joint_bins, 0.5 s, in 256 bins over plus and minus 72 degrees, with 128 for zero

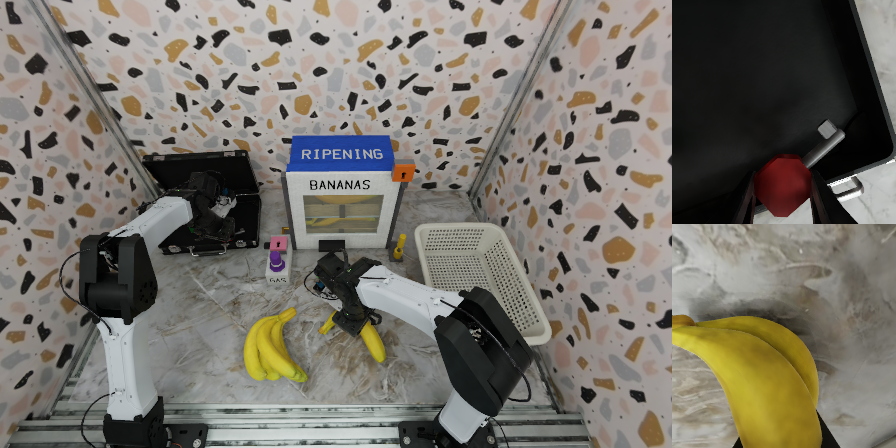R joints 42 100 66 -55 7 -11, 242 -121 53, 10 -8 -99, 79 -61 13, 32. L joints -4 130 107 -48 4 11, 514 260 54, 33 -10 -94, -26 -97 1, 39. Camera -60 -57 795, 64 -2 -77, -1 -100 1

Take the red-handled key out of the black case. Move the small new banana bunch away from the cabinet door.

128 128 128 128 128 128 0 127 107 96 139 127 127 0
